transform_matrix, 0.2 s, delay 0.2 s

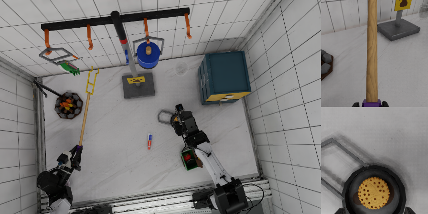R 407 -200 77, 48 12 -87, 24 -97 0, 60. L 336 305 135, 83 -49 -27, -50 -86 2, 20. Camera 283 -74 1164, 19 -3 -98, -14 -99 0
right matrix: 0.844 0.245 0.478 0.407 0.211 -0.970 0.125 -0.200 0.494 -0.004 -0.869 0.077; gripper: 0.060
left matrix: 0.241 -0.503 0.830 0.336 -0.119 -0.864 -0.489 0.305 0.963 0.019 -0.268 0.135; gripper: 0.020

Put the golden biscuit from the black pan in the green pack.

right matrix: 0.850 0.245 0.467 0.406 0.209 -0.969 0.128 -0.200 0.484 -0.011 -0.875 0.074
left matrix: 0.243 -0.502 0.830 0.336 -0.118 -0.865 -0.488 0.305 0.963 0.021 -0.270 0.135; gripper: 0.009
